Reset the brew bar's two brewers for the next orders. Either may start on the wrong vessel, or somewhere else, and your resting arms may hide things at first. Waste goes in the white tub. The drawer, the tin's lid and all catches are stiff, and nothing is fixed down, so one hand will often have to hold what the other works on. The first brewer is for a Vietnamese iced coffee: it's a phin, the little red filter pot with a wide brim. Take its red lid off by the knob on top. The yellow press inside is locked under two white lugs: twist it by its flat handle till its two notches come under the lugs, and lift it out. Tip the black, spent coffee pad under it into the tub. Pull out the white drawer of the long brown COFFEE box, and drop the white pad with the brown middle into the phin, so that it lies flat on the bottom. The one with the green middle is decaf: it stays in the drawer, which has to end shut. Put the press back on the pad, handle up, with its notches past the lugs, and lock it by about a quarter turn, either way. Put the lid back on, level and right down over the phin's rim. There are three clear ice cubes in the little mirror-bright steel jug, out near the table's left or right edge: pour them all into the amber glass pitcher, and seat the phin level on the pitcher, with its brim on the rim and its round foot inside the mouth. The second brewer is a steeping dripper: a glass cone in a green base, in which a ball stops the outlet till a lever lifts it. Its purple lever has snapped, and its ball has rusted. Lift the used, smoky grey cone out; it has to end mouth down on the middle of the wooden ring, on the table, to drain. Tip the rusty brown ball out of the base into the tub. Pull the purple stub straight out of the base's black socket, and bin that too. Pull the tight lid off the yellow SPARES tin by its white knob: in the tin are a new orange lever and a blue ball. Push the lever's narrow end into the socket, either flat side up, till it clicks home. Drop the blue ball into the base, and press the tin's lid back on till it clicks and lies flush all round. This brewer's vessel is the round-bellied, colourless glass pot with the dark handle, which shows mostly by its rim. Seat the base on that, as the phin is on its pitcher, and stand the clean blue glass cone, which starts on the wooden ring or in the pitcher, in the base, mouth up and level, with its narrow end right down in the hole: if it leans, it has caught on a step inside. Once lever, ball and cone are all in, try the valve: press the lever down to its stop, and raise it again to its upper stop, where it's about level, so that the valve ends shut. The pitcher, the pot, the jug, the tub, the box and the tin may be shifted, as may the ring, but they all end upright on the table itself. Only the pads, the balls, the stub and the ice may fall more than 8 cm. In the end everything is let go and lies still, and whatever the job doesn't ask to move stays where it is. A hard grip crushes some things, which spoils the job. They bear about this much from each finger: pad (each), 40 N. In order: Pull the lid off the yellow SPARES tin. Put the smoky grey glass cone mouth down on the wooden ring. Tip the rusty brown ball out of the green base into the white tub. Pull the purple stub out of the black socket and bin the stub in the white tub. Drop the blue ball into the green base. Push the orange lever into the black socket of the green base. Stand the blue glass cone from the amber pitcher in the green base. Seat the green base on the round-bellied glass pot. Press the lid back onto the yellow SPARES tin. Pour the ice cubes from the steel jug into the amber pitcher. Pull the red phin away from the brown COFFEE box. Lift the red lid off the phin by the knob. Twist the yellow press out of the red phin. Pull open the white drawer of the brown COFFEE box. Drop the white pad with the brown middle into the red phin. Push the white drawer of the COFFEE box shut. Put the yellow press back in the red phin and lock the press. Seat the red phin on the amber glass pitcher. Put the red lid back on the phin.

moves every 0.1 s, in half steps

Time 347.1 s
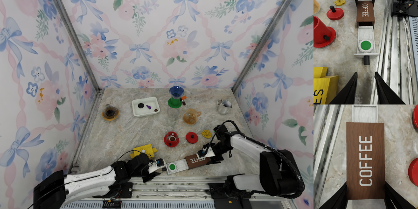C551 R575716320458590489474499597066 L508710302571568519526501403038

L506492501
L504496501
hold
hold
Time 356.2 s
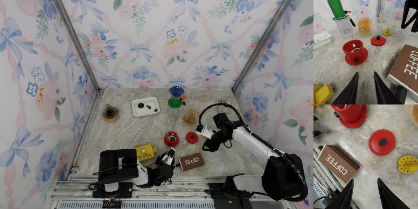C551 R575702334467594504560518578052 L526708326544535583586509450033

R529494553494562485492 L475500527513464474500
R531494552496562484495 L479498525513466474500
R531494552496562484492 L483498522511468474500
R531494552496562484495 L482500520511470476500
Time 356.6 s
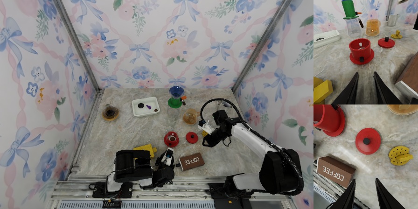C551 R578702339473596506579519558043 L524711329535527590592506462033

R531494554496562482493 L484498516508478481500
R531494552496562482495 L483492510506484485500
R531494550496562482493 L485488506504490487500
R533494548496562484495 L487490506503492490500
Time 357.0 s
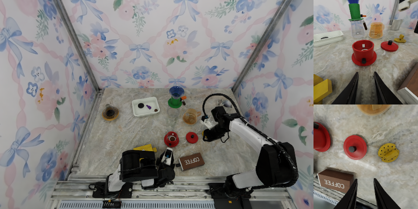C551 R580702345479598507593517534035 L524711330531523592595502468033

R532494546494564485494 L486496504501494494500
R534496544494564483500 L486500502499494496500
R534496544492562483495 L486502502
R534496542492562483500 L488504502
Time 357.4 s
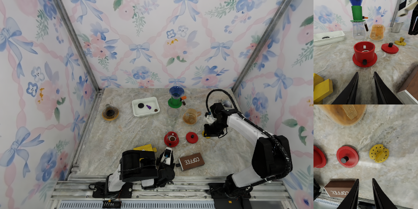C551 R582702351485599506599514507029 L523710330530522593595499470033

R535498540492562483500 L490504501
R535500538494562483500 L494504501
R535500536494558483500 L496502501
R533502534494554483500
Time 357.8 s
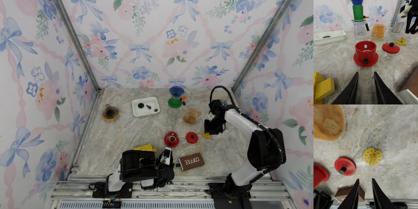C551 R584703356490599503597510480028 L522710330529522593595499470033

R530500530496546484500
R527498521498534486500
R527498519498530486500
R527498521498530486500
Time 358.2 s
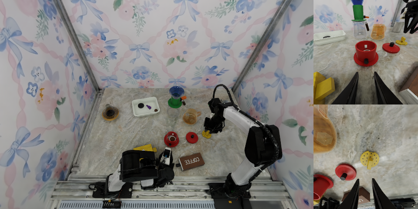C551 R585703358493600501593507465028 L522711330529522593595499470033

R527500525498532484500
R529502522498532484500
R526498517500524486500
R524496513500518488500
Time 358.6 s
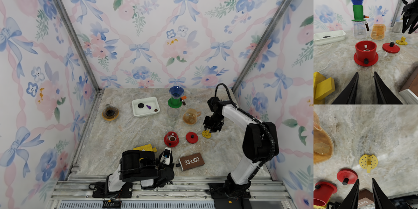C551 R586704360495600499589504455028 L522711330529522593595500470033

R522494511502512488500
R522494511502508488500
R521496509502506488500
R519496510503506490500
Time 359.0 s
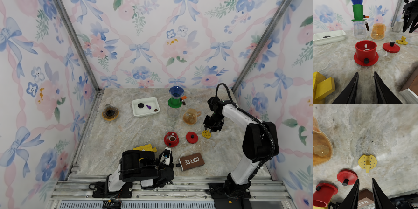C551 R587704360496600500588503452028 L522711330529523593595500470033

R517498508503504492500
R513498506501504494500
R506500503
hold
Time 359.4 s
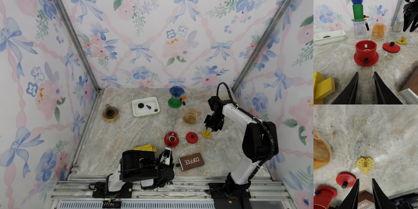C551 R589704361500600500587500450028 L522711330529523593595500470033

hold
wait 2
R498518500 L506502517
R500534500 L510504529
R500538500 L514504530
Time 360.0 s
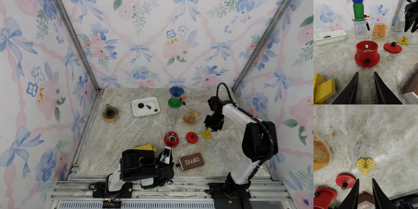C551 R589705361500600500587500450028 L522711332528523593596500471033

R500544498 L520504532
R498538500 L523506525
R498536502 L523508523502504498500
R498530502 L521506519
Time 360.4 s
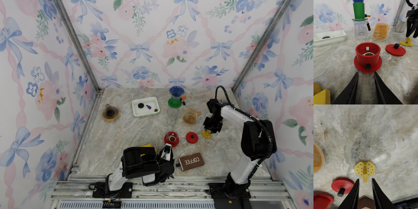C551 R589710361500600500587500450028 L523712336527523593596501472033

R498530502 L521506519
R500528500 L519504520
R500530498 L519504522
R500530498 L517504520
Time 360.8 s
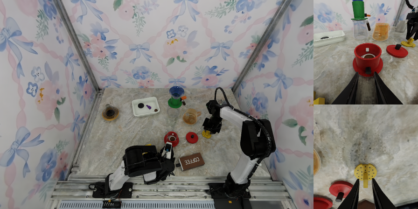C551 R589713361500600500587500450028 L524712339527523593596501472033

R500522498 L516504514
R500516498 L515502508
R500512498 L515502504
R499512496 L513502504
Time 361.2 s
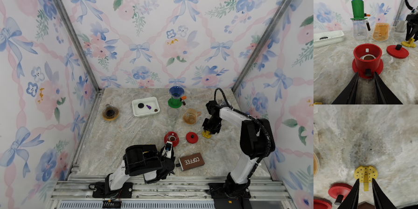C551 R589714362500600501587500450028 L524712340528523593596501471033

R499512496 L513502504
R499508496 L513502504
R500504498 L511502505
L506500503
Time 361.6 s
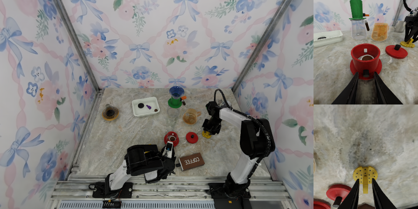C551 R589715361500600500587500450028 L526713340529522593595500470033

R498502498500500500472 L502498502502500498466
R498500500500500500472 L500498500500500500466
R498500500500500500490 L500500500500500500485
R498500500500500500492 L498500500500500500488
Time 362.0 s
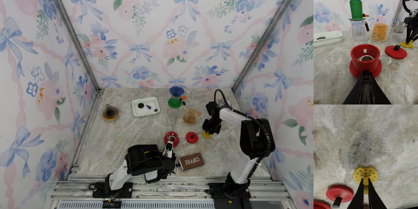C551 R589715361500600500587500450009 L526713340529522593595499470013

R498500500500500500492 L498500500500500500488
R498500500500500500492 L498500500500500500488
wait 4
R498468498
R494438497
R473406493503498504492
R453384492509496507492
R419378480513492510492
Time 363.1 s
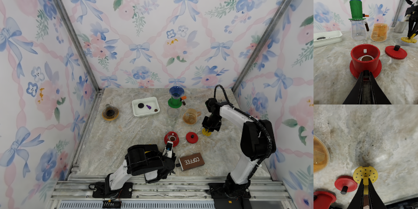C551 R585706362500600502587501452009 L526713340529522593595499470013

R397382471516490512492
R395408469514490514492
R401432471512494515492
R412448475512496515492
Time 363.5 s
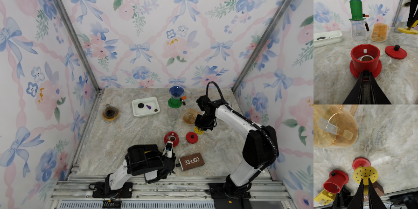C551 R569696357494600507591508459009 L526713340530522593595499470013

R440458488511500511492
R436460492516498512492
R427462495518498516492
R408462494522494517492
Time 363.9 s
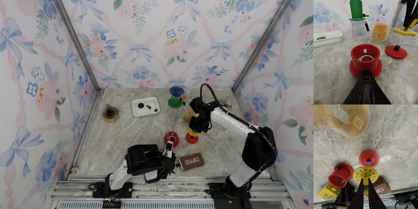C551 R559695354492599508592511462009 L526713340530522593595499470013

R425464498520496516492
R425472498520498516492
R423478498520498516492
R425482496518498516492
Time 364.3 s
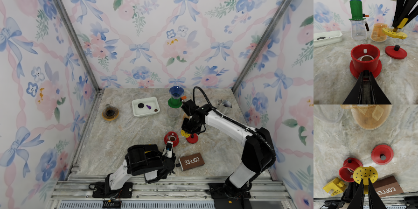C551 R547694351486598513593518466009 L526713340530522593595499470013

R425490496518496516492
R438494502518498514492
R444498505518500512492
R459494507515500508492
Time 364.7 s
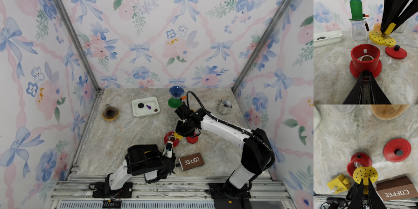C551 R538695349481597517593524470009 L526713340530522593595499470013

R463494509513500508492
R469498510511500507492
R471502508511500505492
R472504506511500505492
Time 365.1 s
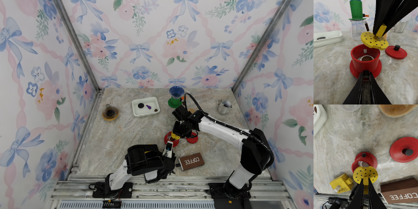C551 R534696349479596519592526471009 L526713340530522593595499470013

R474502505511500505492
R475500507511500505492
R473498510511500505492
R475498509508500503492
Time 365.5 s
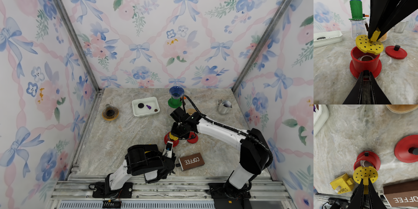C551 R531697348477595521592528472009 L526713340530522593595499470013

R481496509508500503492
R487494510508500503492
R489488511508500503492
R491488511508500503492
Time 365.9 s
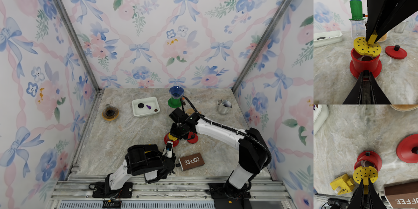C551 R531698348477595521592528473009 L526713340530522593595499470013

R491490509508500503492
R491490509508500503492
R493490507506500503492
R495492505
